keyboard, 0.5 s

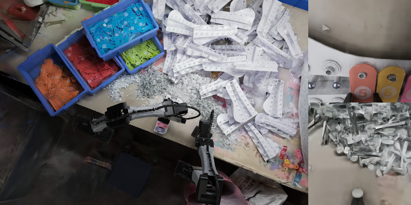R 276 1394 88, 16 93 32, 88 1 -48, 1. L 64 1362 171, -3 100 -2, -35 -3 -94, 23. Camera 1408, 0 98 18, 100 0 0

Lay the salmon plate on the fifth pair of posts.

R> z18 L> r7 w1 l1 z12
